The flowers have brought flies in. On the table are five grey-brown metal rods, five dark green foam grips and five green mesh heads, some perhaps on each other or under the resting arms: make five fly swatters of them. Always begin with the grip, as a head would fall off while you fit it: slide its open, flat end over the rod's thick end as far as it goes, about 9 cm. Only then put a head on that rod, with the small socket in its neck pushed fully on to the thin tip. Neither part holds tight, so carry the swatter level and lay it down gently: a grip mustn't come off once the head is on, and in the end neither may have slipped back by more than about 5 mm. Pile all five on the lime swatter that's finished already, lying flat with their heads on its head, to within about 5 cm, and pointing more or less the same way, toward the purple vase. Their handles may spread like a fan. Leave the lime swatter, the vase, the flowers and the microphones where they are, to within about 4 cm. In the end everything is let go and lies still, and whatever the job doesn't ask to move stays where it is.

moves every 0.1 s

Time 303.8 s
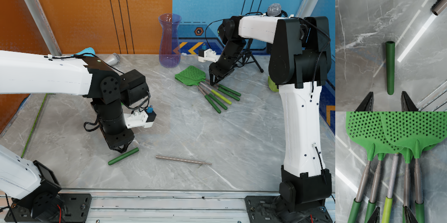C547 R545623404482598512573505568029 L465622328499600499551500414032

R478465445509540499500
R480471453511544500500
R484481451509546500500
R485486449507547500500
R486487447507548500500
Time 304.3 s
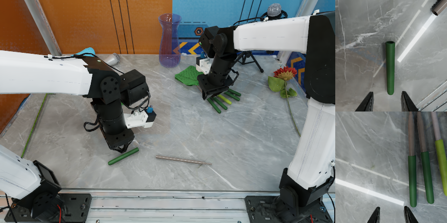C547 R534617377495598519595499530029 L465622328499600499551500414032

R487488445507549501500
R489490443507550501500
R491493440505550501500
R492496438504550500500
R494498436504551500500
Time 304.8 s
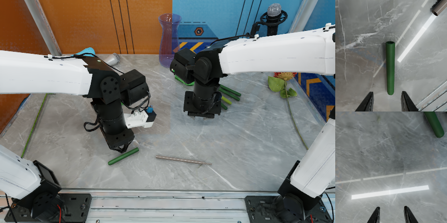C547 R523617352506598521598498480029 L465622329499600499551500414032

R496499434503551499500
R499498438504549499500
R501497443504547499500
R505498456504540499500
R507498466503534498500
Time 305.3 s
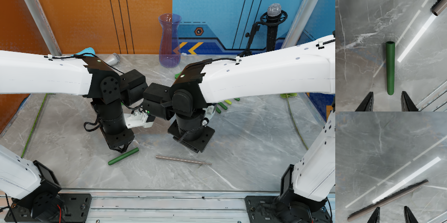C547 R517618329515597517580498440030 L465622329499600499551500414032

R509498481502523498500
R510498491501515498500
R509497497501509498500
R508497499501505498500
R508497499500502498500
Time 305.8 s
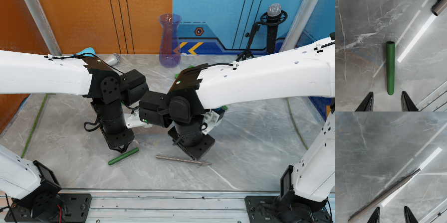C547 R517618324518597515567500426030 L465622329499600499551500414032

R508497499
R507497499
R505498500
R504498500
R502498501
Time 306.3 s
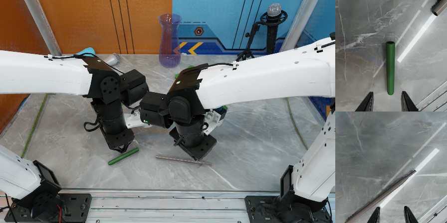C547 R518618324520597515566498425030 L465622329499600499551500414032

R502498501
R501498501
R501498501
hold
hold
hold
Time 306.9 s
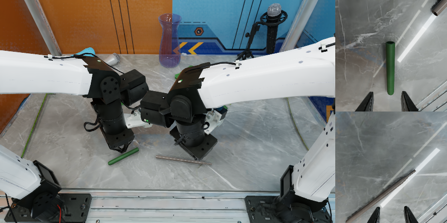C547 R519618324519597515566498425030 L465622329499600499551500414032

hold
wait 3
R502511502501501499523 L509508504
R504523503501502499523 L518516509
R504535504501502500512 L524527512
R499542505 L526534513
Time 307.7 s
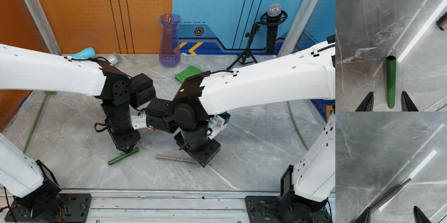C547 R523624323522596514565496424052 L468627331497600497551499414032

R494536505 L519529509
R490529505501501503500 L513522506
R489517506501501503500 L507512502
R490511505 L502509498
R493508503 L498508494
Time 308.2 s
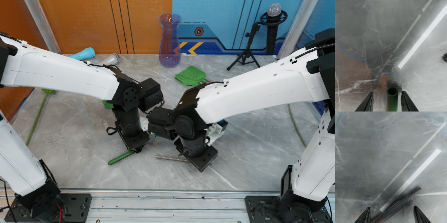C547 R522631325521597515565498424052 L474632335501600501551500414032

R495507501 L496508493498500503500
R496506501 L495508492498500503500
R496506501 L494508492498500503500
R496505501 L495506493
R497503500 L496503496
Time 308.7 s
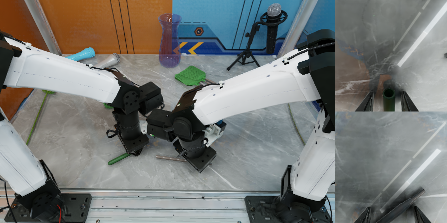C547 R521632325521597515565497424052 L473634333499600499551500414032

R497500500
R497499500
R498499500
R498499500
R498499500
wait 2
